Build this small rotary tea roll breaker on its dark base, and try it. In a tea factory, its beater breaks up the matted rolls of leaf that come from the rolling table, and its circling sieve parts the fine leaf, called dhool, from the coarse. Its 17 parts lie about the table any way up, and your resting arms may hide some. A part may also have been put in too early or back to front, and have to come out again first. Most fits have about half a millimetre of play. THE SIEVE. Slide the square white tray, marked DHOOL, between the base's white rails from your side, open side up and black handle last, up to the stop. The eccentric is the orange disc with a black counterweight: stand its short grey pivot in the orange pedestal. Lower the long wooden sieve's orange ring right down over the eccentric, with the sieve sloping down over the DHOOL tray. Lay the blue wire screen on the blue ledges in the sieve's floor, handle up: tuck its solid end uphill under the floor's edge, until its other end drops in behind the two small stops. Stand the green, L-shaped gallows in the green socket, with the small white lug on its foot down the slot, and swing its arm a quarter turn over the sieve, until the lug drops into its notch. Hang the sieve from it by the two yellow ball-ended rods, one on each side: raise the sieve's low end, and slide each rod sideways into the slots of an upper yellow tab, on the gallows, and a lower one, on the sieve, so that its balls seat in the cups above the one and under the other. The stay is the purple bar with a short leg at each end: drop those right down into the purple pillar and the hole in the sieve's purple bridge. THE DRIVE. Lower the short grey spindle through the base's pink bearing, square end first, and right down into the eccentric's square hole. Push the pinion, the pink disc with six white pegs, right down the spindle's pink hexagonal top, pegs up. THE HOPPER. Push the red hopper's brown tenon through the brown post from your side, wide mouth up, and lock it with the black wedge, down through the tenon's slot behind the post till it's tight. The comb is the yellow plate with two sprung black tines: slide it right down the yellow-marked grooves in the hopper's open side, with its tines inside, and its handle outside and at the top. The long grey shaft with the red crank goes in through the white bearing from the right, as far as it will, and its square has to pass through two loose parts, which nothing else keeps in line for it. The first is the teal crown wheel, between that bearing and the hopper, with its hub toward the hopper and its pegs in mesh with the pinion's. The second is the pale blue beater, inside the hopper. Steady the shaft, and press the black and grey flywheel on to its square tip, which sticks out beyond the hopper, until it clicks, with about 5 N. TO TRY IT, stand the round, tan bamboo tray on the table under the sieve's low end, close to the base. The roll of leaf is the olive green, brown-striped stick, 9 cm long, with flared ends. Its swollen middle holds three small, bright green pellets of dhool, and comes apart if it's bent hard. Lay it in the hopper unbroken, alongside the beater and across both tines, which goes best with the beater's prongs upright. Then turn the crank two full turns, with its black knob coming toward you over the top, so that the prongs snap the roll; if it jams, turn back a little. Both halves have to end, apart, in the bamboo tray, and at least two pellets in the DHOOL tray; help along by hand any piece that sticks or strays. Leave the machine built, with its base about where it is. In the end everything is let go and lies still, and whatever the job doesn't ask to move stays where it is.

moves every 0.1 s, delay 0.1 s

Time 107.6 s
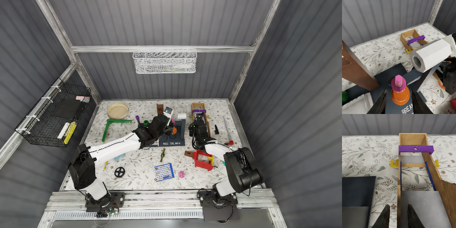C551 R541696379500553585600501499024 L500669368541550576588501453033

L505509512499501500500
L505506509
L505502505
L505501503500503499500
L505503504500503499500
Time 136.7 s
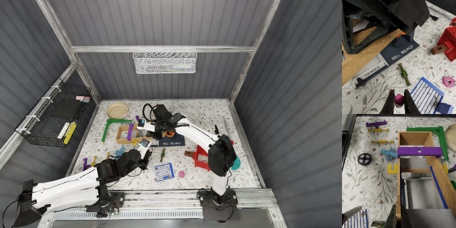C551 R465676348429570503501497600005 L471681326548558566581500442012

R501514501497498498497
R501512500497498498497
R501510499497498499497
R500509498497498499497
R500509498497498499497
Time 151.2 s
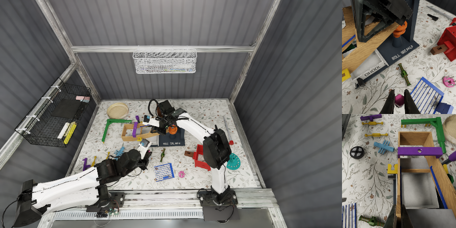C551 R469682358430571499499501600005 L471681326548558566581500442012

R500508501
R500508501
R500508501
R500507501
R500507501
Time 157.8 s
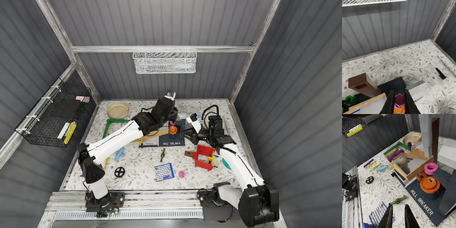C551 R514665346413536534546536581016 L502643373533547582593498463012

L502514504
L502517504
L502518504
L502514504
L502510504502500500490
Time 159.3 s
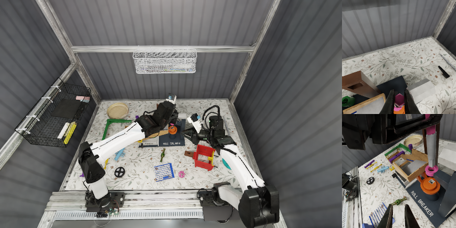C551 R514665346413535534545535582016 L503650374533547582593499463012

hold
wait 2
L498503501501503502490
L497505501502506503490
L498504500501505503490
L500495498501505500490
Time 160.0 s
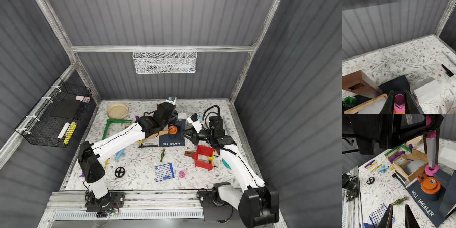C551 R514665345413535533545535582016 L502653375532548582592502462012

L501492497501503499490
L502492496501503498490
L501495496501502498490
L501497497
L501500497
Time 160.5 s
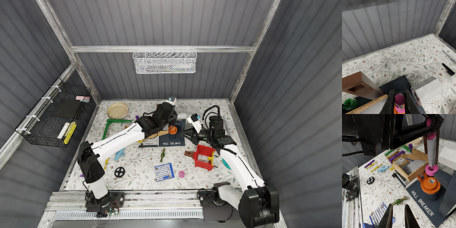C551 R514665345413535533546535582016 L502653376534547582592503460012

L501502497
L501505497
L502507498
L502510498
L502512498
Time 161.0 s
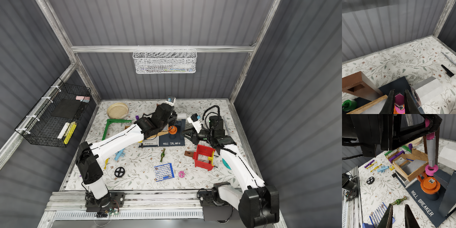C551 R514665345413535534546535582016 L502653376535545582592502460012

L501512497497502501490
L501512497497502502490
L501512497496502502490
L501512497497502502490
L501512497496501502490
L501512497496501502490
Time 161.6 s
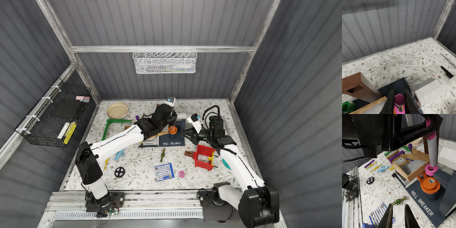C551 R514665346413535534546535582016 L502653376535543583592502460012

L500512497496501502490
L500512497496501502490
L500511497497501502490
L500511497497501503490
L500511498497501503490
L500511498497501503490
L501510498497501502490
L501509498497501502490
L501509498497501502490
L501509498498501502490
L501509498498501502490
L500509498498501502490
L500509499498500502490
L500509499498500502490
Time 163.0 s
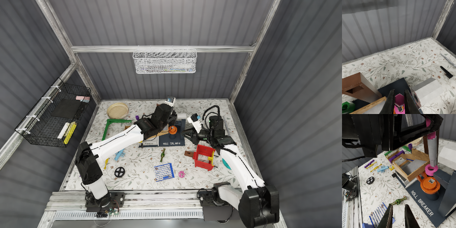C551 R514665346413535534546535582016 L502653376536543583591501460012

L500508499
L499508499
L499508499
L499508499
L499508499
L499508500
L499505500
L499502501
L499499501
L499496502
L499493503
L499490505
L500491502
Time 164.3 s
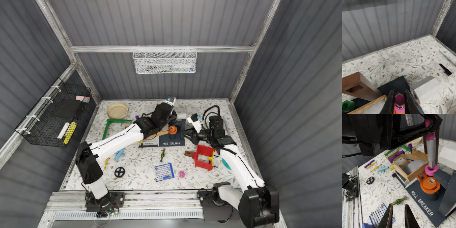C551 R514665346413535534546535582016 L503654375537547580590502457012

L500490501
L497484501504497498490
L495480503505497497490
L495480503505497497490
L495479503505496497490
L495479503505496498490
L495479503505496498490
L495480503505497497490
L495480502505497498490
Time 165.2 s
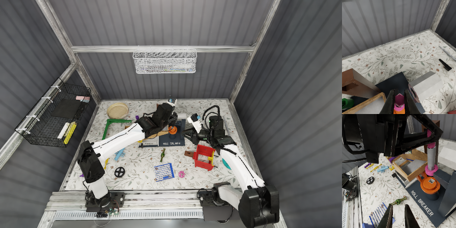C551 R514665346413535534546535582016 L503657375537551578590502456012

L496480502505497498490
L496481502505497498490
L496481502505498498490
L496482502505498498490
L497483502504499498490
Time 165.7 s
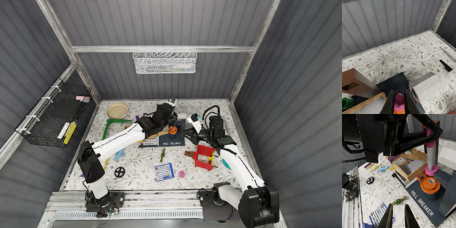C551 R514665346413535534546535582016 L503656375536550579591502458012

L497484502504499498490
L497486502503499498490
L498489501503499498490
L499491501
L502496502
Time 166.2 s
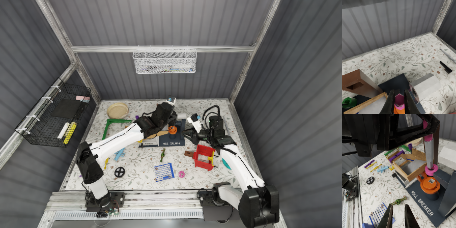C551 R514665346413535534546535582016 L501652374534548581591503459011

L508503503500502498490
L511507503499503498490
L511507503499503497490
L511507503499503497490
L510507503499502498490
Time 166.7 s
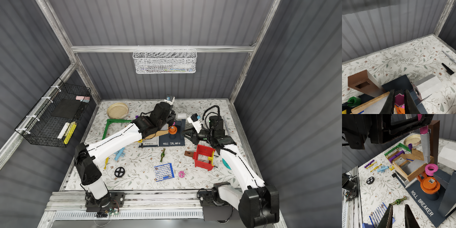C551 R514665346413535534546535582016 L501650374535546582591503459011

L507508503
L503506502
hold
L499497500
L499498500
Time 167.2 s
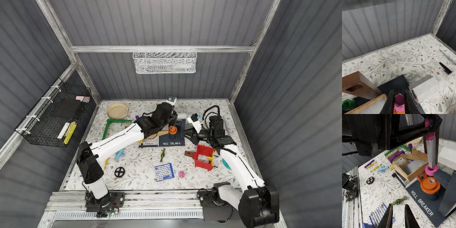C551 R514665346413535534546535582016 L503653375536547580591502458012

L499498500
L499498500
L499498500
L499498500
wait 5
L498501499499500501490
L498502499498500501490
L498502499
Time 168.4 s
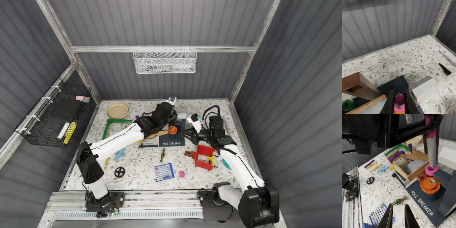C551 R514665346413535534546535582016 L503652375536547581591502458012

L499503499
L499504499
L500505499
L500504499
L500503499
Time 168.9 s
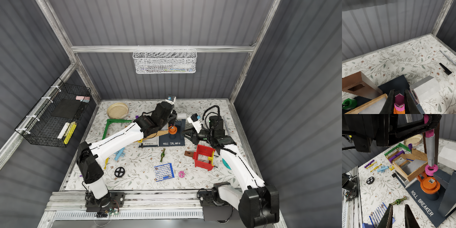C551 R514665346413535534546535582016 L502652375535548580591502459012

L501503499
L501502499
L501502500
L501502500
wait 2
L500504500
L500507499
L500509499
L500511500
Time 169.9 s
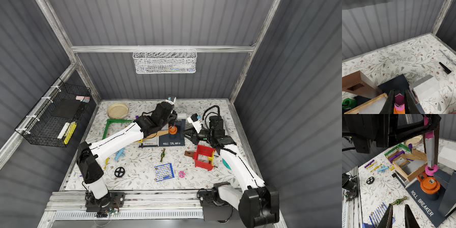C551 R514665346413535534546535582016 L502653375536549580591502458012

L501509500
L500509500
L499508500
L499505500
L499503500
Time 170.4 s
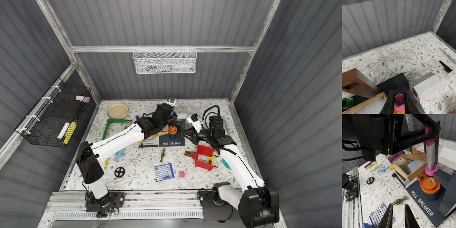C551 R514665346413535534546535582016 L503656375536549579591501458012

L499502500
L499502500
L498502500
L499502500
hold
L498498500
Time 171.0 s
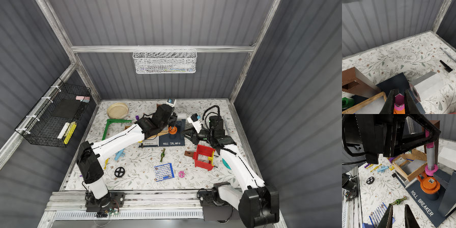C551 R514665346413535534546535582016 L503657375536549579591501458012

L498498500
L499497500
L499497500
L499497500
L499499500
L499502500
L499504500
L499505500
L499504500501501500490
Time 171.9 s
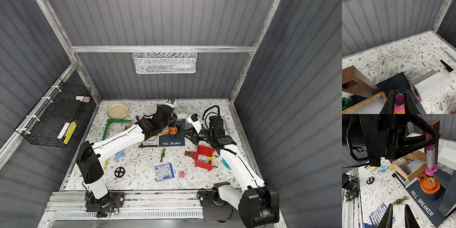C551 R514665346413535534546535582016 L503659375536549579591501458012

L499504500
L499503500
L499502500
L498503500
L499504500
